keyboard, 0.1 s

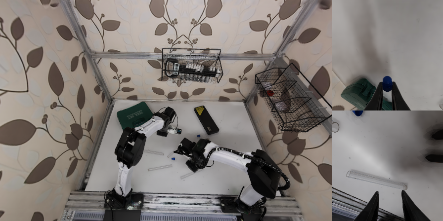R 152 855 273, 2 100 0, 75 -2 66, 36. L -30 850 506, -3 95 31, -21 29 -93, 14. Camera 918, -1 78 63, 100 1 0

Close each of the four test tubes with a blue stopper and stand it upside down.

R> a1 f1 s2 e4 j1 x1 L> d1 s1 q1 l1 x14
